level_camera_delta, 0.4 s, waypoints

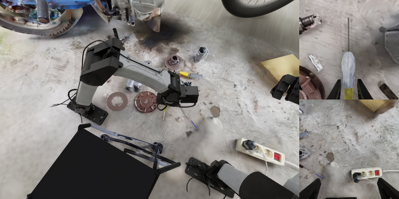R 422 402 196, 22 89 40, 88 -1 -47, 95. L 91 684 320, 4 94 34, 98 2 -18, 28. Camera 700, 1 91 42, 100 -1 0

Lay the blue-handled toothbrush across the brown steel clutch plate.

R500500500500500500501 L483456505501502500506
